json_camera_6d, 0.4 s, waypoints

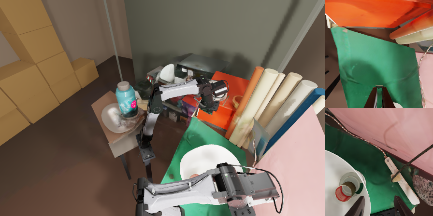R 273 338 526, 45 62 64, 7 69 -72, 44. L 292 28 903, 37 57 73, 80 20 -56, 9. Camera 888, 0 -73 -69
{"right": {"position": [0.273, 0.338, 0.526], "rotation": [0.890, -0.369, -0.269, 0.069, 0.691, -0.720], "gripper": 0.044}, "left": {"position": [0.292, 0.028, 0.903], "rotation": [0.468, -0.798, 0.381, 0.802, 0.201, -0.563], "gripper": 0.009}}

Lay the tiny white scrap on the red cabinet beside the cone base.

{"right": {"position": [0.273, 0.338, 0.526], "rotation": [0.890, -0.368, -0.268, 0.069, 0.691, -0.720], "gripper": 0.045}, "left": {"position": [0.389, -0.064, 0.999], "rotation": [0.466, -0.881, -0.079, 0.759, 0.444, -0.476], "gripper": 0.000}}
